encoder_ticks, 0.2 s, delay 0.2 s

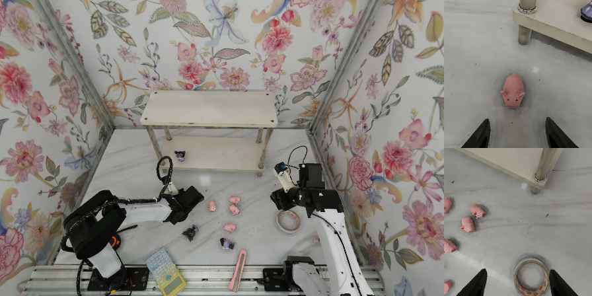R joints -2 56 53 -56 -14 -23, 245 -271 173, 51 23 -83, 42 -91 1, 66. L joints -48 99 46 -19 -49 -68, 305 158 42, 70 36 -62, 47 -88 2, 60. Camera -125 -57 876, 64 0 -77, 0 -100 0
2021,2686,2651,1414,1884,1782,66,1496,3173,2577,1827,1490,1270,60

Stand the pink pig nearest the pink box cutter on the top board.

2021,2686,2651,1414,1884,1782,66,1492,3182,2582,1808,1445,1264,59
